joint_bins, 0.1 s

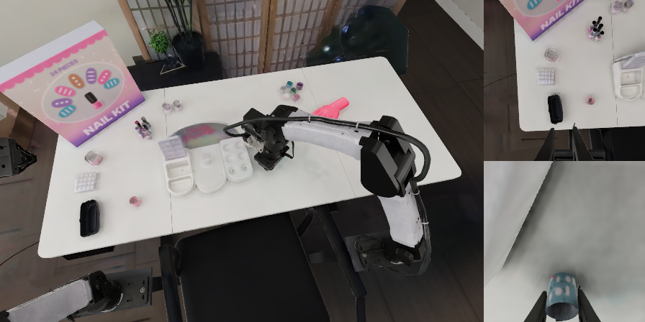R joints 43 133 105 -64 1 3, 319 -99 22, -1 -1 -100, 64 -77 0, 28. L joints 13 78 98 -85 6 13, 275 449 311, 45 0 -89, -1 -100 -1, 15. Camera 14 39 724, 43 -6 -90, -14 -99 0

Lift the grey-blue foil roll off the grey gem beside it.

128 128 132 125 128 128 71 128 128 128 128 128 128 42
